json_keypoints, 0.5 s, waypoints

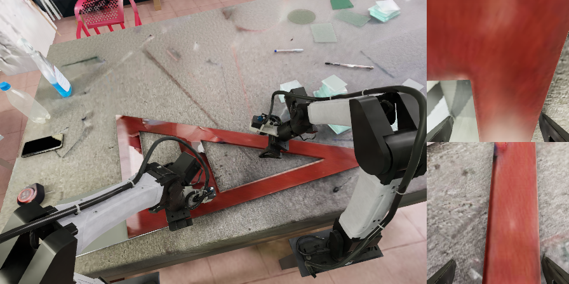R 365 -210 20, 21 59 -78, 93 -37 -2, 91. L 208 109 18, 4 5 -100, -100 -7 -4, 91. Camera -9 -13 700, 53 -4 -85, -21 -97 -9
{"right": {"points": [339.6, -280.4, 113.6, 313.6, -189.6, 21.2, 416.4, -230.2, 18.6]}, "left": {"points": [203.8, 102.6, 137.9, 152.9, 104.7, 15.9, 263.4, 112.7, 20.3]}}

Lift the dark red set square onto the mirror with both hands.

{"right": {"points": [343.7, -287.8, 117.6, 321.1, -199.8, 21.3, 423.2, -245.2, 20.7]}, "left": {"points": [203.2, 99.9, 143.0, 147.5, 97.5, 23.0, 259.0, 105.7, 23.1]}}
